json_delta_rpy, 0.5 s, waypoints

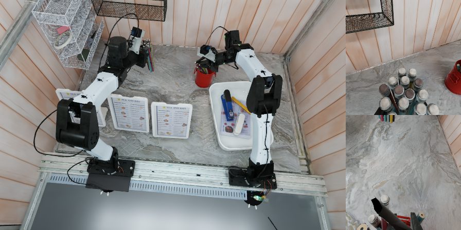R 508 -48 139, 13 83 -54, 98 -2 20, 16. L 459 196 259, 85 -41 -33, -43 -90 1, 31. Camera -188 38 921, 46 2 -89, 8 -100 2

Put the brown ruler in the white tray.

{"right": {"position": {"x": 1.2, "y": -4.9, "z": -11.0}, "rotation": {"roll": -0.1, "pitch": 0.2, "yaw": -0.1}}, "left": {"position": {"x": 0.0, "y": 0.0, "z": -0.1}, "rotation": {"roll": 0.0, "pitch": 0.1, "yaw": -0.1}, "grip": 0.00}}
